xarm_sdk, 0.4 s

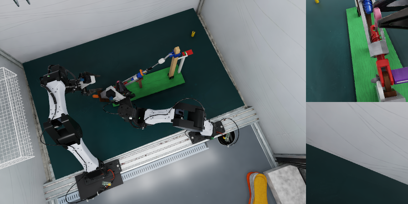R 368 60 194, 100 -2 -4, 0 -89 45, 16. L 418 156 168, -5 -91 -42, -97 14 -18, 63. Camera 9 12 1093, 23 -8 -97, -34 -94 0
right.set_servo_cartesian([368.5, 59.6, 193.9, 94.7, -63.3, 84.6])
right.set_gripper_position(151)
left.set_servo_cartesian([418.2, 156.0, 168.3, -156.3, -62.6, -119.5])
left.set_gripper_position(587)

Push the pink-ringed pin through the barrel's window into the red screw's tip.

right.set_servo_cartesian([369.7, 55.5, 197.9, 94.3, -63.8, 84.3])
right.set_gripper_position(0)
left.set_servo_cartesian([418.2, 156.0, 168.2, -156.1, -62.6, -119.7])
left.set_gripper_position(594)
